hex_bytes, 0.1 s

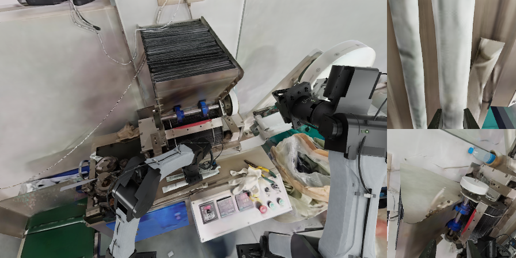R 228 346 403, -26 43 87, 43 85 -29, 34. L -32 793 375, -4 100 3, 35 4 -94, 22. Camera 832, -2 76 65, 100 3 0

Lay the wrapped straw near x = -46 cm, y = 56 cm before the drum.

800800800800800800A048067F883480380481DDF2
